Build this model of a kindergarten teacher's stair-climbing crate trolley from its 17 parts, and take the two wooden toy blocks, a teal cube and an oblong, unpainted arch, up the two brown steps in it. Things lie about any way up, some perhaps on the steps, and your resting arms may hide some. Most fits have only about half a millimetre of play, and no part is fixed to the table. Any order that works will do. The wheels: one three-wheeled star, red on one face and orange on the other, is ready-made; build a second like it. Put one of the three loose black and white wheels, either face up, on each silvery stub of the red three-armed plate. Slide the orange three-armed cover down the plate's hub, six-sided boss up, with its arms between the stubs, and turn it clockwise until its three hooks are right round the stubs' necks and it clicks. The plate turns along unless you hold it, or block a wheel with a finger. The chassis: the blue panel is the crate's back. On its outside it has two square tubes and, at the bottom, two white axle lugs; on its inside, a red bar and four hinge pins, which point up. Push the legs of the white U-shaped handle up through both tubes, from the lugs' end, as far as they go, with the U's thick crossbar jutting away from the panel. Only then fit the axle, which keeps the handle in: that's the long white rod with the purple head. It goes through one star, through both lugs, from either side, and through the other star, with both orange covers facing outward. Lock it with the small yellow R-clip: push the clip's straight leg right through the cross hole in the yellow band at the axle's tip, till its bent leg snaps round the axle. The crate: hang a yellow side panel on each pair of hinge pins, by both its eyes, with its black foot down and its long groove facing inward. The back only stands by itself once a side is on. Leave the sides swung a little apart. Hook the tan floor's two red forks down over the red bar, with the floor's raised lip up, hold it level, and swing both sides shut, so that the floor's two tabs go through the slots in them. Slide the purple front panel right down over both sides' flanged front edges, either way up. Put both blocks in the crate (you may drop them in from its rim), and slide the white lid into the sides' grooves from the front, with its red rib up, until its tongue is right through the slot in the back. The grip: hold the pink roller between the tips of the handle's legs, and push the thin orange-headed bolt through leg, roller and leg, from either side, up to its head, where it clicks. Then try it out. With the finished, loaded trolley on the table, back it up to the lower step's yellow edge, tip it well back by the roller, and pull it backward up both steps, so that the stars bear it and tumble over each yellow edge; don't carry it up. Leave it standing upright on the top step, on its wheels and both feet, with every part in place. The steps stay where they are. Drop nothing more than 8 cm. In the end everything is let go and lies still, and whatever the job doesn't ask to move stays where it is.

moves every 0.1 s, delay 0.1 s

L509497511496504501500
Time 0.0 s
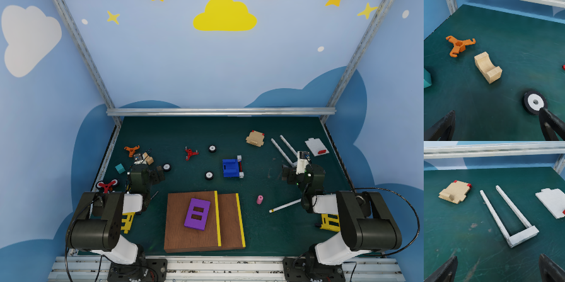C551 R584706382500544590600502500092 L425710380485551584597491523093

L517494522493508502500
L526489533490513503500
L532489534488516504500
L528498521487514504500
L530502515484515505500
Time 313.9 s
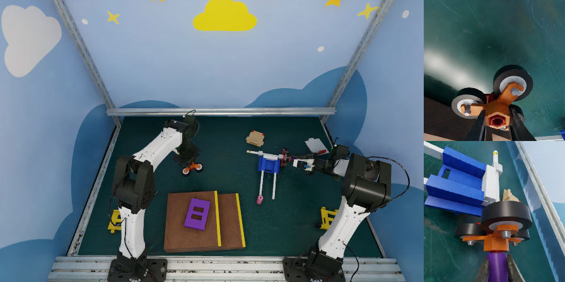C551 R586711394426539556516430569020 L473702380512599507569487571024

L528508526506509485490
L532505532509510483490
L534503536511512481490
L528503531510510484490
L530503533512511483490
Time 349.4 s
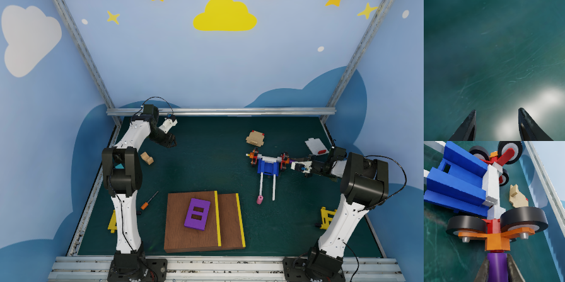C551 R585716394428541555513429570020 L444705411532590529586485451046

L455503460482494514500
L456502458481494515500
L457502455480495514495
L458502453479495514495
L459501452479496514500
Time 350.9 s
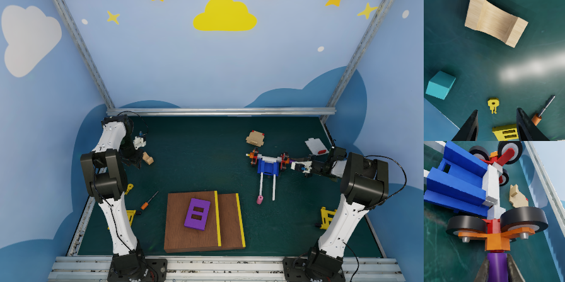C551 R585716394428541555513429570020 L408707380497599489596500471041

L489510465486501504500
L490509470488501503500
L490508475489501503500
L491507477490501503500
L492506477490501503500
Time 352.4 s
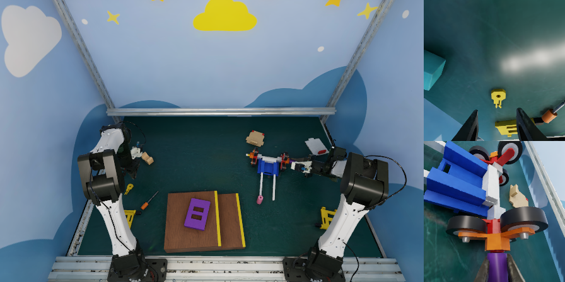C551 R585716394428541555513429570020 L404712371492598480596502471041

L500500489494501500500
L501501493496501499500
L501502497
L501502499
L501503500
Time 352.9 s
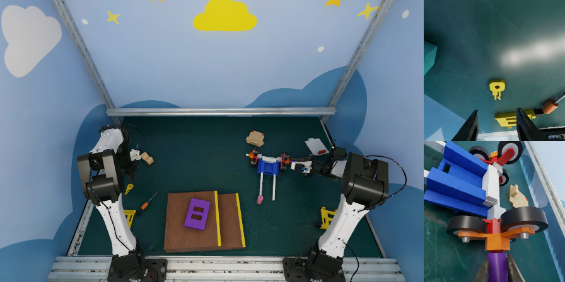C551 R585716394428541555513429570020 L403712368492596475595500470041

L501503501
L501503501
L501503501
L500503501
L500502501
L500502501
L500502501
L500502501
L500508499
L499513498
L499518496
L498519497
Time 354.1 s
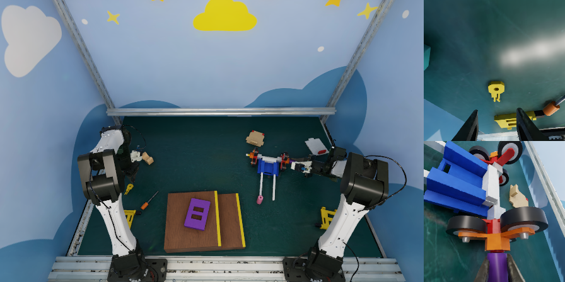C551 R585716394428541555513429570020 L403715367492596473595499470041

L498517500
L498514502
L498512502
L498511500
L498509500
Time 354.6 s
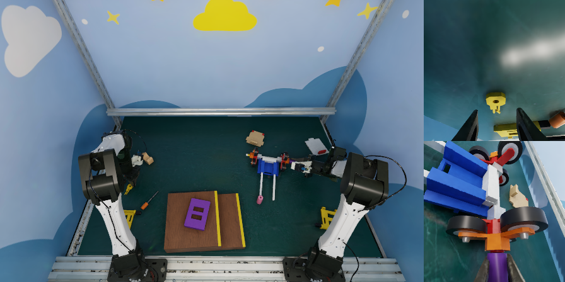C551 R585716394428541555513429570020 L403720366492596474595499470041

L498509500
L498509500
L499509500
L499507500
L499504501
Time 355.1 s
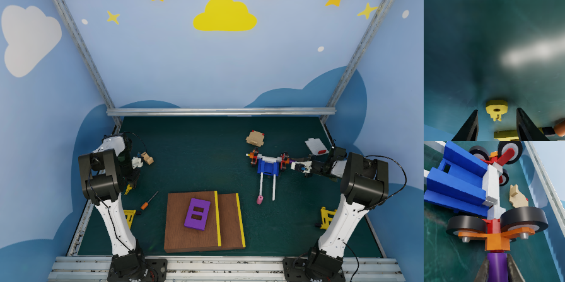C551 R585716394428541555513429570020 L403722365492596474595499470041

L499503501
L499502500
L499502499
hold
hold
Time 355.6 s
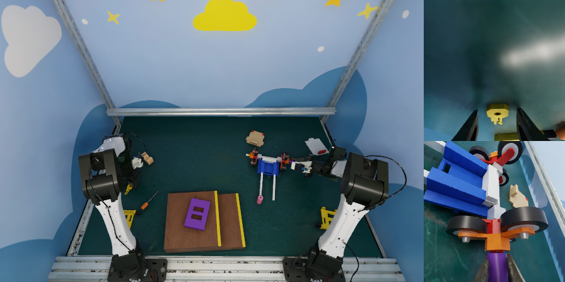C551 R585716394428541555513429570020 L403723365492596475595500470041

hold
hold
L500500500500499501486
L500500500500499501486
L500500501500499500493
hold
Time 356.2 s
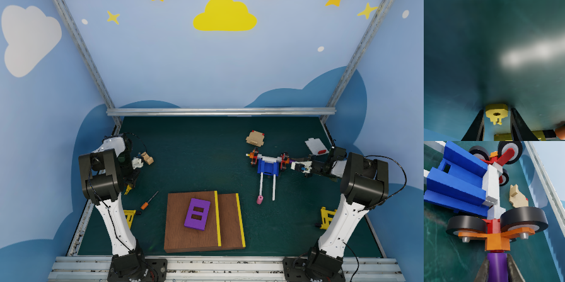C551 R585716394428541555513429570020 L403723365493596474595499470028

hold
hold
L500500501500500501473
L500500501500500501473
L500500501500500501478
L500500501500500500478
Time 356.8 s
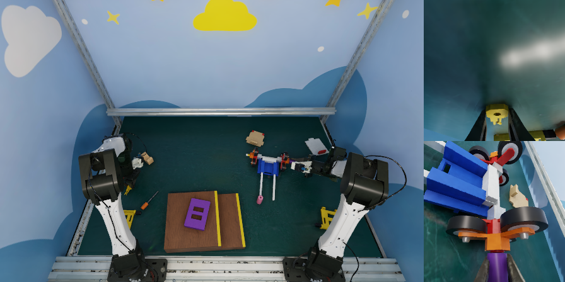C551 R585716394428541555513429570020 L403723365493596474595499470023

L500500501500500500478
L500493501
L500487501
L500480500
L501474498
L501477496
L501481496
L501485496
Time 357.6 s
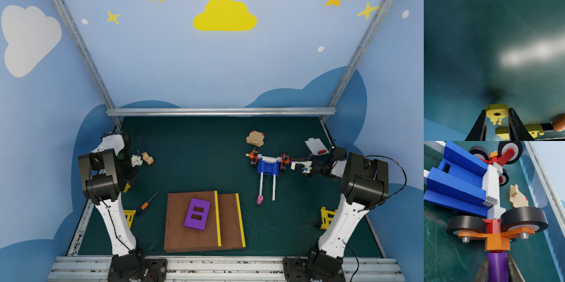C551 R585716394428541555513429570020 L402720366492596474595499470023

L501486497
L501486498
L501486498
L501487499
L500489500
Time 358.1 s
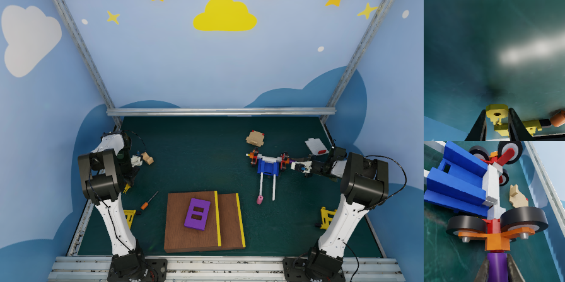C551 R585716394428541555513429570020 L403719365493596472595498470023

L500492501
L500496501
hold
hold
hold
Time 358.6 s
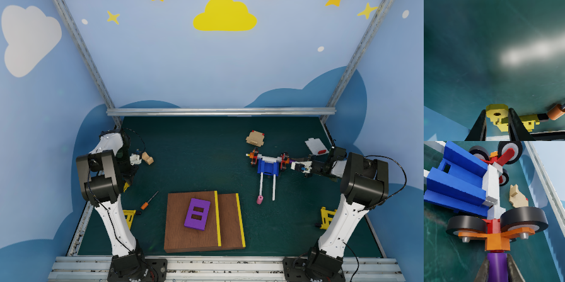C551 R585716394428541555513429570020 L403716365492596474595499470023

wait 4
L507493511503502498490
L515484522506503496490
L524484532509505493490
L533490535509507490490
L539499533508508488490
L541505532507509487490
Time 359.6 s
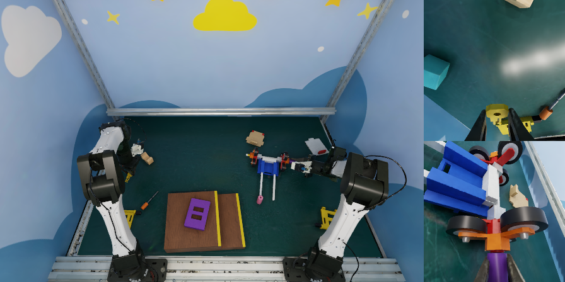C551 R585716394428541555513429570020 L408708376496599488594500466023

L541510533506509487490
L541513535507509487490
L534513528505507489490
L535512527506508489490
L537511531508508488490
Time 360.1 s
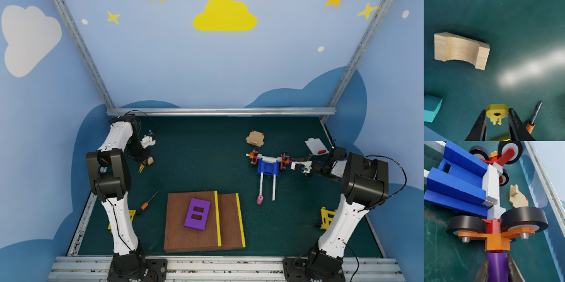C551 R585716394428541555513429570020 L419708385506600495591492459023

L542511536510510487490
L535511530508508489490
L537511529508509489490
L539510530509509488490
L545509535510511487490
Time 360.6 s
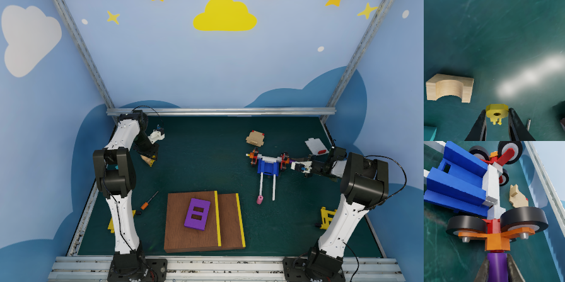C551 R585716394428541555513429570020 L430708394517598503586487451023

L539509529509509489490
L541509528509510488490
L543508527509510487490
L548507531511512486490
L542508527509510488490
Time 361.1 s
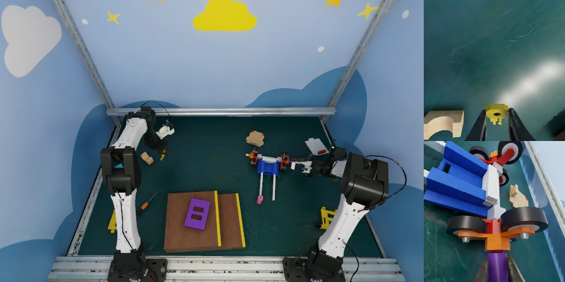C551 R585716394428541555513429570020 L441707402527596510580483443023

L545506525509511488490
L546505525510511487490
L552504528511513485490
L543505522509511488490
L545504521510512487490
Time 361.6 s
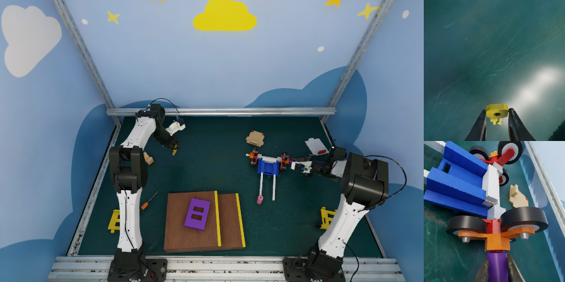C551 R585716394428541555513429570020 L456706409540590515571480432023

L547503519510512486490
L553501522511513485490
L559500522512515484490
L562500519512516483490
L559499516512516483490
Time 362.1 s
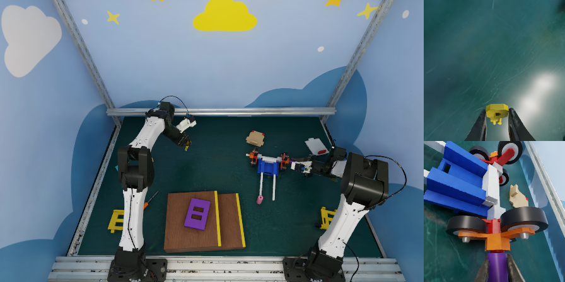C551 R585716394428541555513429570020 L469705413552584517561478424023

L558497514512516483490
L559496513513516483490
L557495512512516483490
L559495508512517482490
L559495506513518482490
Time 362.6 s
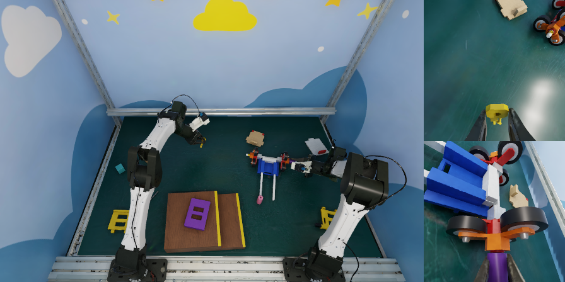C551 R585716394428541555513429570020 L488703416567572516544478413023

L555496503512517483490
L556494501512518482490
L558493499512518481490
L553493498512517482490
L554494494512518482490
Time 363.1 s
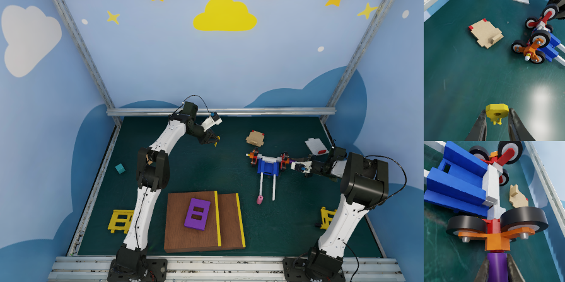C551 R585716394428541555513429570020 L505701415579560509527480406023

L555493492512519482490
L549494492512518483490
L550495487512519482490
L551496483511520481490
L545497485511518482490
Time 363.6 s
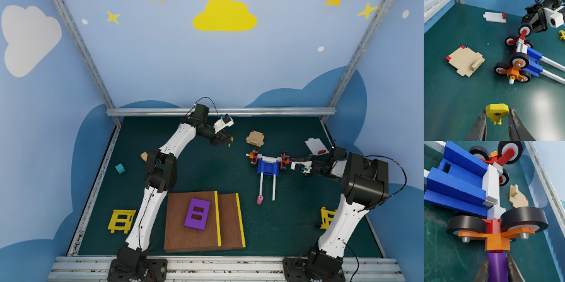C551 R585716394428541555513429570020 L520698411588548500508485401023

L543501484510518483490
L538502483510517484490
L534502485509516485490
L530502486509514486490
L525502488508512488490
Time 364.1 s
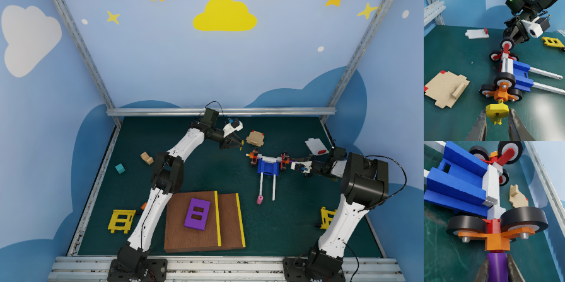C551 R585716394428541555513429570020 L531699406592537490493491401023

L520504489507511489490
L517509490506510491490
L515513490505509492490
L515515490505509492490
L516514489505509492490
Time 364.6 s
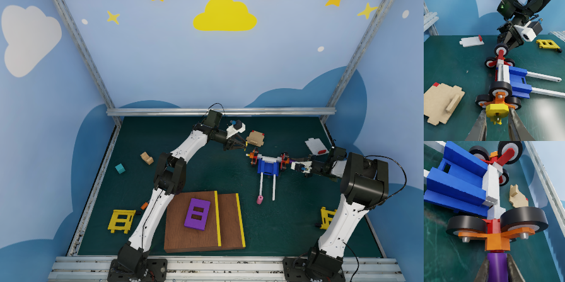C551 R585716394428541555513429570020 L534699405594533487488495401023

L516516488505509492490
L514518489503508493490
L512517490503508494490
L510513492503507494490
L509511492503506494490
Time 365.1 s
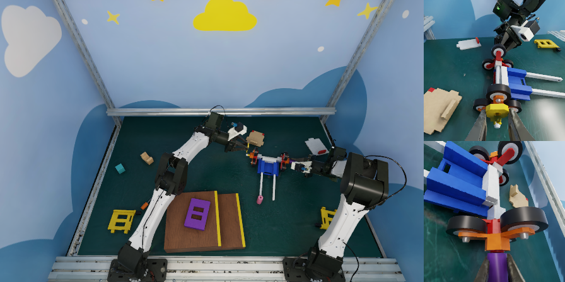C551 R585716394428541555513429570020 L535701403594531485485496401023

L509508493503506494490
L509507492503506495490
L508504494503505495490
L507503495502504497490
L504501498502502498490
